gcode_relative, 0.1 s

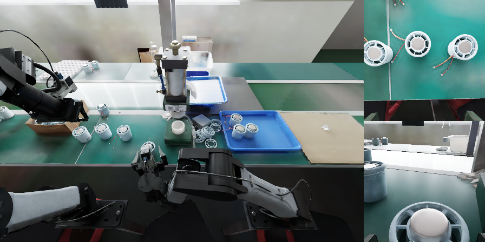R 224 155 37, 97 26 -2, 26 -97 3, 88. L 246 385 220, 40 -1 -92, 0 -100 1, 75. Camera -79 11 565, 67 0 -74, 1 -100 0

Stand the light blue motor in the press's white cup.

T1 G91 G1 X3.3 Y1.2 Z-0.4 A0.0 B0.0 C0.0 S88.2
T2 G91 G1 X0.0 Y0.0 Z0.0 A0.0 B0.0 C0.0 S75.6
